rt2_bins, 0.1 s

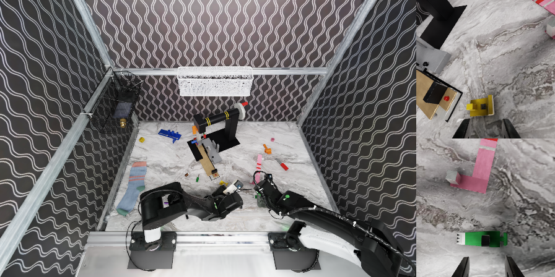R 187 -210 56, 49 -3 -87, -5 -100 0, 34. L 233 -27 54, 80 -23 -55, -52 -73 -44, 31. Camera -125 62 900, 63 0 -78, 0 -100 0

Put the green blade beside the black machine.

0 133 131 126 131 123 128 162 131 127 126 126 128 130 169
